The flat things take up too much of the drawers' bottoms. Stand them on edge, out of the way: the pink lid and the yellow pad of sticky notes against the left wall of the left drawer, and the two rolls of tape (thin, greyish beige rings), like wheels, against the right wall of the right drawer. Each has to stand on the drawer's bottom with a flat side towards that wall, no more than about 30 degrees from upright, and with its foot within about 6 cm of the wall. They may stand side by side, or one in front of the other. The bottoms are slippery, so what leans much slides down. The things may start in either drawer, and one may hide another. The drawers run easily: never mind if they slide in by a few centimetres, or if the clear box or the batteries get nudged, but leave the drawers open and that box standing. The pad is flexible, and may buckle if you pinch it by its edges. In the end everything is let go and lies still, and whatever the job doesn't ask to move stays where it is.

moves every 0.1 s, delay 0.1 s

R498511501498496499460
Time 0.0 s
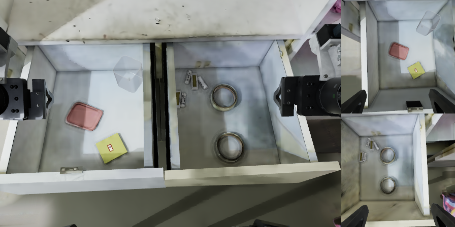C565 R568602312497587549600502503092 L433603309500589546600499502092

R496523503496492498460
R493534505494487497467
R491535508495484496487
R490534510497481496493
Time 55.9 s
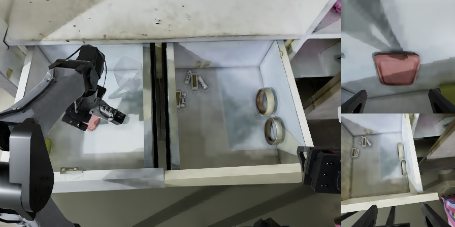C565 R574609286504576565600499494065 L438666330470595511468501405091

L502499503
L501498503
L500497503
L500497503
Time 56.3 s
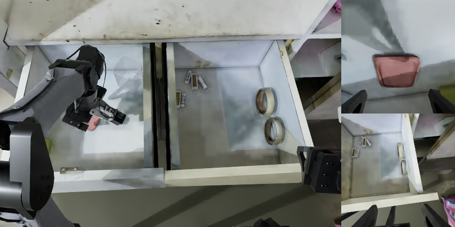C565 R574609286504576565600499494065 L438666330471595510468500405091

L500497503
L500497502
hold
hold
hold
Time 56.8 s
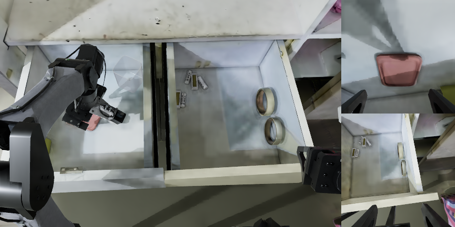C565 R574609286504576565600499494065 L438666331472595511468501405091

hold
L499509499
L499517499
L499520499
L498524496
L498523495
L499521495
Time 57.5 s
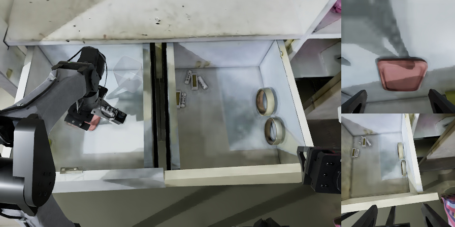C565 R574609286504576564600499494065 L438670332472595512468502405091

L499519495
L499516494
L499515494
L498516494
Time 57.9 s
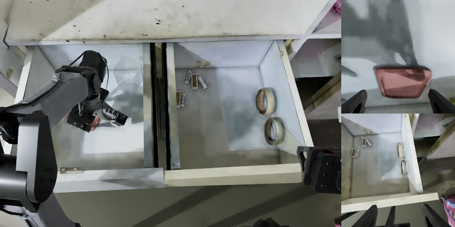C565 R574609286504576564600499494065 L438673332472595512468503405091

L499517493
L498515492
L498512492
L499509493
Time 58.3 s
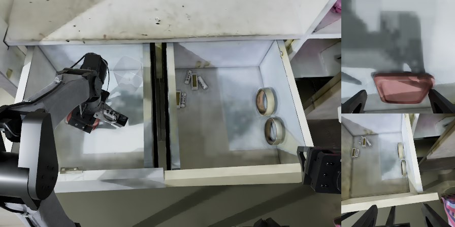C565 R574609286504576564600499494065 L438675332472595513468503405091

L499509493
L498509493
L499509493
L499508493
L499507494
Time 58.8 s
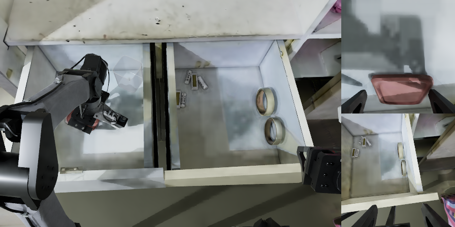C565 R574609286504576564600499494065 L438676332471595512467502405091

L499507494
L500503496
L500503496
L499503496499500500460
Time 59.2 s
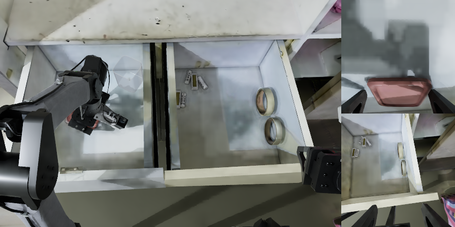C565 R574609286504576564600499494065 L438677332471595512467502406091

L499503496499500500460
L501503499500500499460
L501502499500500499460
L501502499500500499460
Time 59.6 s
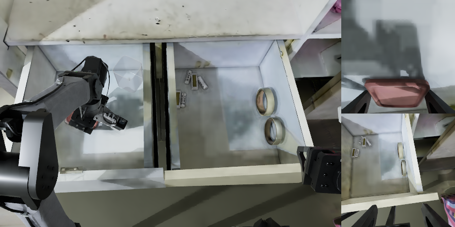C565 R574609286504576564600499494065 L437677331470595511467501405079

L501502499
L501502499
L501502499
L501502499
L501502499
L501502499
L501502499
L501502499
L501502499
L501502499
L501502499
L501502499
L501502499
L501493499
L501484499
L501471502502498499490
L501457502503496499490
L500445504508490499490
L499437507513484499490
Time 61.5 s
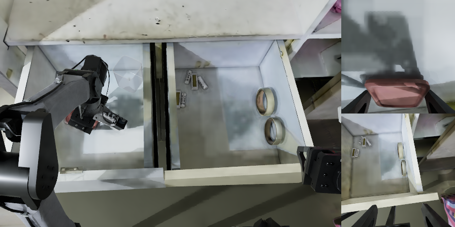C565 R574609286504576564600499494065 L437675330470595509469499405079

L498439507517479500490
L497445507518477500490
L496454506519475501490
L494457507520474502490
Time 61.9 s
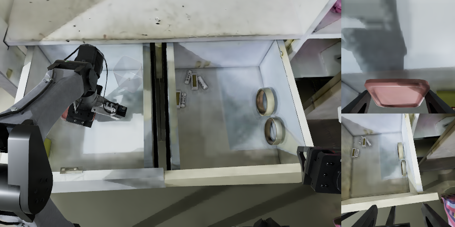C565 R574609286504576564600499494065 L438665331470594514486510402079

L493458508521473503490
L493458508522473503490
L494459508523473504490
L495460508524473504490
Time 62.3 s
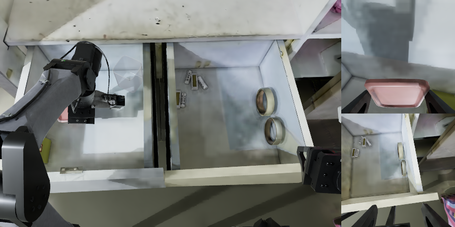C565 R574609286504576564600499494065 L436661332465592517510522403079

L495461508525473504490
L494463508525473504490
L493465507525473504490
L493466508526474504490
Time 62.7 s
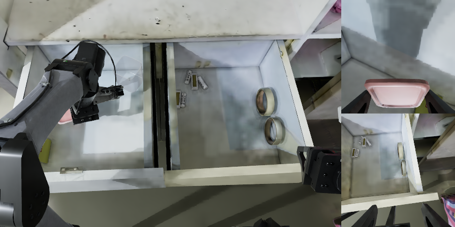C565 R574609286504576564600499494065 L435658332458588520532536412079

L493466508527474503490
L493465509528474503490
L493464509529474504490
L494464509529474504490
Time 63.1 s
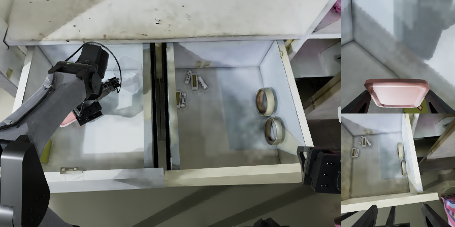C565 R574609286504576564600499494065 L434657332450584522550548428079

L494465509529474504490
L493465509530474504490
L492466508530474504490
L492468507530474504490
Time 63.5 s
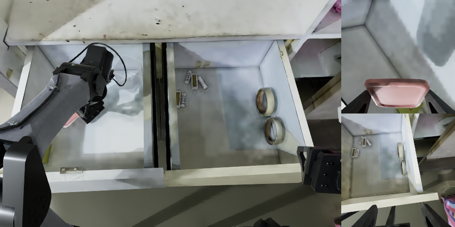C565 R574609286504576564600499494065 L433655333443579524563560451079

L492469507529474504490
L492471506529474504490
L492472506529474505490
L492474505528475505490
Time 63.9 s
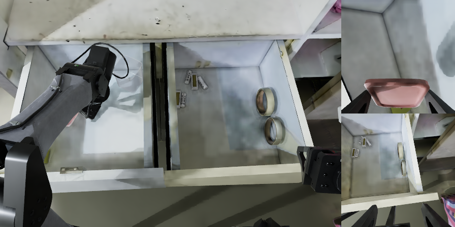C565 R574609286504576564600499494065 L431652334436573525571568481079

L492475505527475505490
L492476505527475505490
L492476505526475505490
L492474505527476506490
